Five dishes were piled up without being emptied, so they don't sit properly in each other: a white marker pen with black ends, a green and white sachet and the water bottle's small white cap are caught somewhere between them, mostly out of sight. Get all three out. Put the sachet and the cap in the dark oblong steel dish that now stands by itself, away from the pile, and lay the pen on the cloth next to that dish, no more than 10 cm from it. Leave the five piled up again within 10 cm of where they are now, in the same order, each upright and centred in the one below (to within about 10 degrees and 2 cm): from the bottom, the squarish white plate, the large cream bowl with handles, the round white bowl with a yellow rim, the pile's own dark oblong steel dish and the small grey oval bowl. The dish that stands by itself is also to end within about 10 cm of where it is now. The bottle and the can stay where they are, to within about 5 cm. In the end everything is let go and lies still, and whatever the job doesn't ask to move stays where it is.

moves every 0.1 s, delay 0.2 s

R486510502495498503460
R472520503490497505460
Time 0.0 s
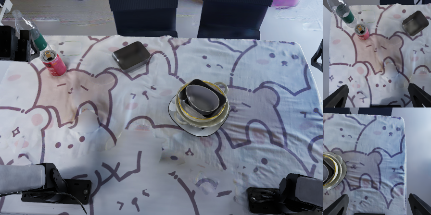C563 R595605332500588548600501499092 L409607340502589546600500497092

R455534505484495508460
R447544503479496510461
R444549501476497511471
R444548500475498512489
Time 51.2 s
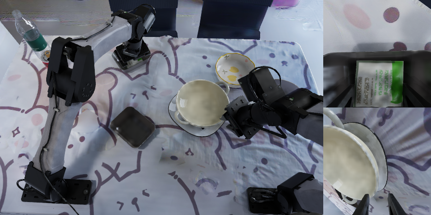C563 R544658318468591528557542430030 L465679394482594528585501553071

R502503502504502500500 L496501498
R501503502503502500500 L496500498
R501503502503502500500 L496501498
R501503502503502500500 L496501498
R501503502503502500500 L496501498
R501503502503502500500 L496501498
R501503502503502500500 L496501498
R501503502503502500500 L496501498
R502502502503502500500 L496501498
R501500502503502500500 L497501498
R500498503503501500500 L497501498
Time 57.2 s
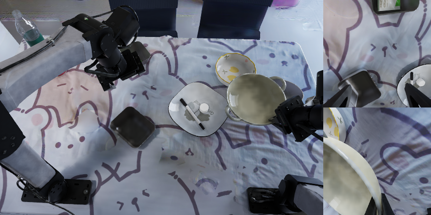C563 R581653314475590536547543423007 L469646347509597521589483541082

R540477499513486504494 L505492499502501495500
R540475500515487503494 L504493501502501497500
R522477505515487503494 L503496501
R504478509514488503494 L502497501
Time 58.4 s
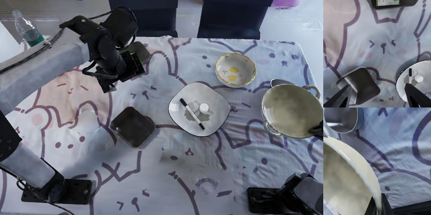C563 R602654308474590534555543429007 L469646346513597521589479540082

R490479514510498507494 L501498501
R490479514510498507494 L501498500
R490479514510498507494 L500498500
R491482513510498507494
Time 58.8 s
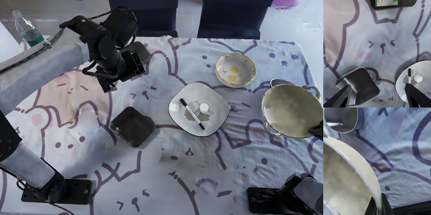C563 R602653308474590534555543429007 L470646346513597521589479540082

R491487510508498506494 L500498500
R491492507506499506494 L500498500
R493494505505499505494 L500498500
R494494506505500505494
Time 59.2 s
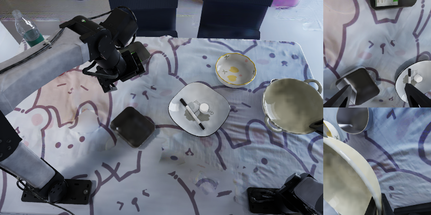C563 R602650310471588538555547431007 L470645346514597521589479540082

R494494506505500504494
R495494506505500504494
R495494506505500504494
R495494506505500504494
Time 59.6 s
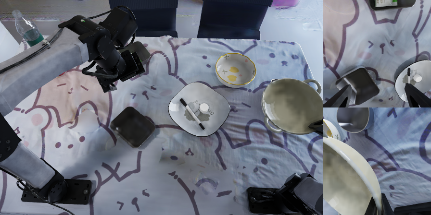C563 R601650310471588538555548432007 L470645346514597522589478540082

R495494506505500504494
R495494506505500504494
R495495505504500504494
R497496504503500503494
R498497503
R499498502
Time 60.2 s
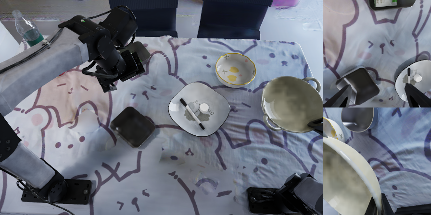C563 R600649311468586540554551433007 L470645346514597522589478540082

hold
hold
hold
L516506495499498499460
L532511490498497499460
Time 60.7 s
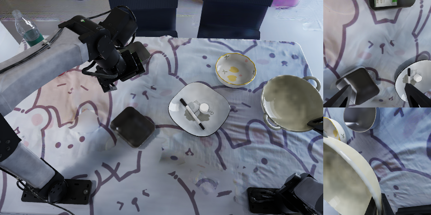C563 R600648311468585541554552434007 L470645346514597522589478540082

L553518483496496499462
L564526482494493499481
L569530484493490499490
L568529486494488499500
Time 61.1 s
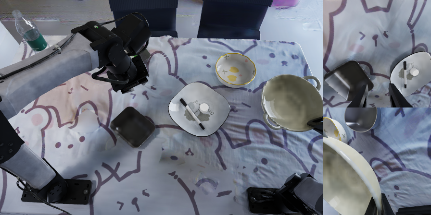C563 R600648311467585541554552434007 L481647341516597520590477538029

L567527487494487499500
L567527486494487499500
L557530488495487500500
L547533489495488501500
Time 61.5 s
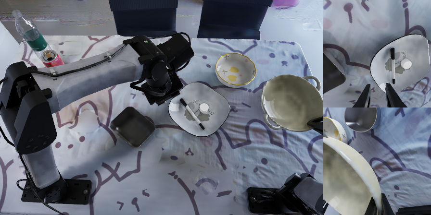C563 R600648311467585541554552434007 L507655335518597514587477544024

L527534496496490503500
L515533502498492503500
L505529505499494503500
L503525506499495502500
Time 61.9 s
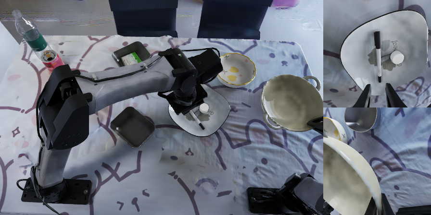C563 R600648311467585541554552434007 L518662331518598512584478549024

L500523504499496503500
L497523502498497505500
L495524501498497506500
L494523500498497506500
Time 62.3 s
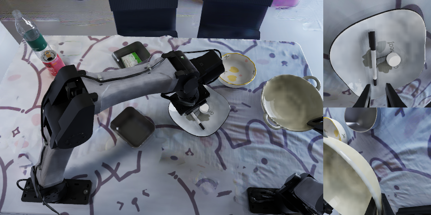C563 R600648311467585541554552434007 L521663333521597513583475550024

L494522500498497506500
L494522500498497506500
L494522500498497506500
L494522500498497506500
L494522500498497506500
L494519500498498505500
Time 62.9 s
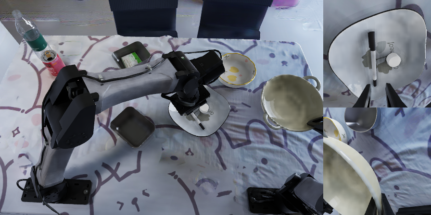C563 R600648311467585541554552434007 L521664333521597513583476551024

L495511501499498504500
L496504501
L497501502
L497501502
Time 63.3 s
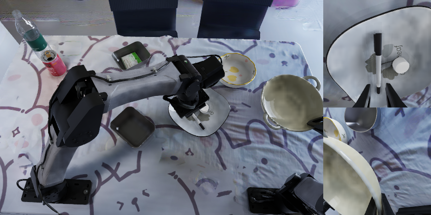C563 R600648311467585541554552434007 L520669332517598511583480553024

L497501502
L497501502
L497501502
L497501502
L497501502
L497501502
L497501502
L497501502
L498500502
L498500502
hold
L499498501
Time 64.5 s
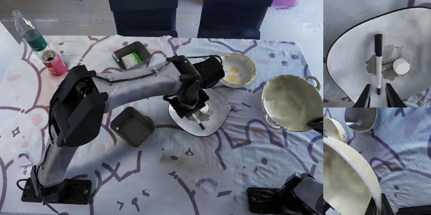C563 R600648311467585541554552434007 L520669333516598511583480553024

hold
L500502501
L501506501
L501509501
L501512501
L501513501
L502514501
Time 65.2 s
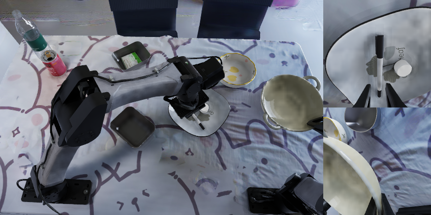C563 R600648311467585541554552434007 L520671333516598511583481553024

L501511501
L501507501
L500503500
hold
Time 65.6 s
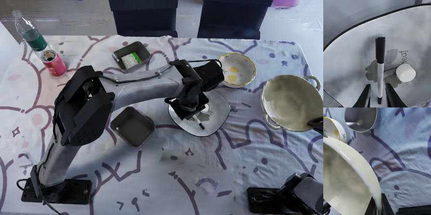C563 R600648311467585541554552434007 L520674333515598511583481553024

L499502500
L499502500
L499502500
L499502499
L499502499
L499502500
L499502499
L499502499
L499502499
L499502500
L499502499
L499502499
L499502499
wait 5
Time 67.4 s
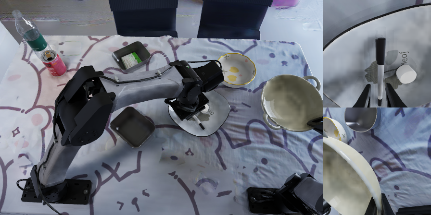C563 R600648311467585541554552434007 L520674333515598511582481553024

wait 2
L502505500
L504512501
L505515502
L505516501
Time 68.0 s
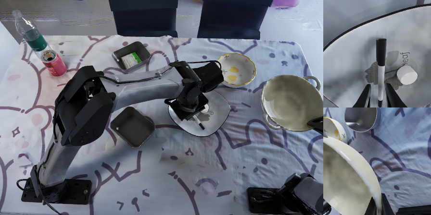C563 R600648311467585541554552434007 L521675333516598511582481553024

L503512500
L502507500
L502504500500500499476
L501503500500500500476
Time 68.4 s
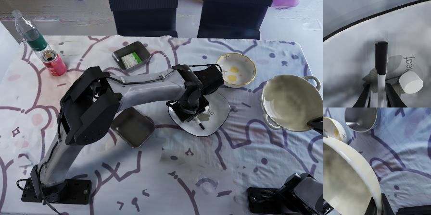C563 R600648311467585541554552434007 L521679334515598511583481553024

L501502500500500500491
L500503500499500500491
L500503500499500500491
L500503499
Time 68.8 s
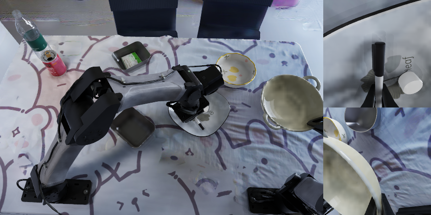C563 R600648311467585541554552434007 L522679334516598512582480553010

L500485500
L500468500500500499491
L496450504
L491436508
L473443519500500496491
L454454528499501495491
L437467537499501496491
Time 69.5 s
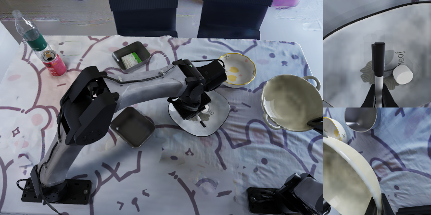C563 R600648311467585541554552434007 L521671335516598512582481553010

L432478538498502497491
L437484536499504496491
L443483534500506495491
L445480535501507493491
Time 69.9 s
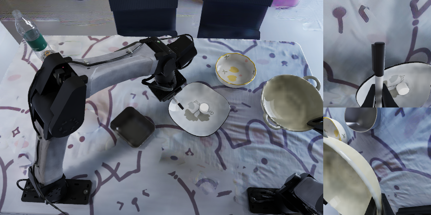C563 R600648311467585541554552434007 L497667349513599511579483559010

L446478538503507493491
L444481537501507494491
L443485535499507495491
L444485535499508495491
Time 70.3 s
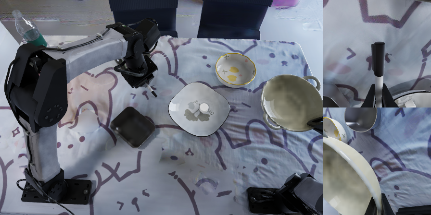C563 R600648311467585541554552434007 L476667361513599510579484560009

L444484536499508495491
L448489535499508495491
L450496531498507495491
L465512520498507496491
